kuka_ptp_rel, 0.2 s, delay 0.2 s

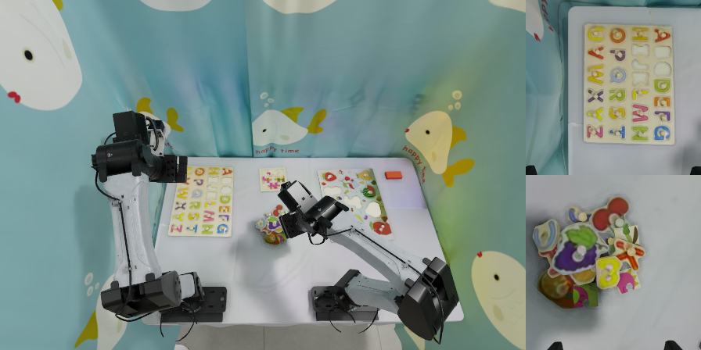R joints 41 68 51 -54 7 17, 203 -79 131, 32 13 -94, 38 -93 0, 60. L joints 12 77 98 -84 5 12, 277 274 311, 45 1 -89, -1 -100 -2, 95. Camera -115 18 930, 52 0 -85, -1 -100 0

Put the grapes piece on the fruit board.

R: PTP_REL {A1 0.84, A2 0.89, A3 -0.51, A4 1.01, A5 -0.27, A6 0.27}
R: GRIP(59.6)
